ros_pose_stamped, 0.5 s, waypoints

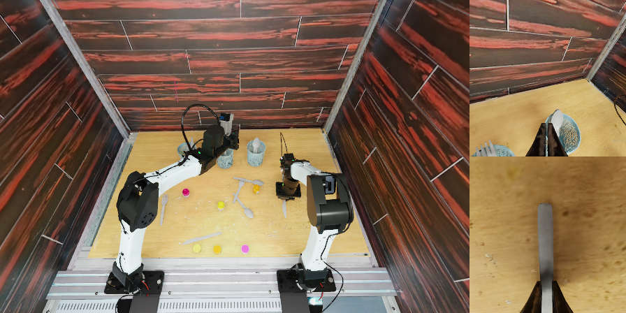R 322 -282 13, -1 0 -100, -9 -100 0, 11. L 525 -68 244, 83 -51 -23, -46 -86 22, 2. Camera -114 -63 881, 62 1 -78, -1 -100 -1
right_pose: {position: {x: 0.3223, y: -0.2818, z: 0.0130}, orientation: {x: 0.999, y: -0.046, z: -0.003, w: 0.000}}
right_gripper: {position: 0.0108}
left_pose: {position: {x: 0.5250, y: -0.0677, z: 0.2440}, orientation: {x: 0.774, y: -0.124, z: 0.575, w: 0.236}}
left_gripper: {position: 0.0021}

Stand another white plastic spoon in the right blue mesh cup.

right_pose: {position: {x: 0.3213, y: -0.2817, z: 0.0276}, orientation: {x: 0.983, y: -0.184, z: -0.007, w: 0.000}}
right_gripper: {position: 0.0058}
left_pose: {position: {x: 0.5240, y: -0.0669, z: 0.2421}, orientation: {x: 0.776, y: -0.123, z: 0.572, w: 0.236}}
left_gripper: {position: 0.0000}
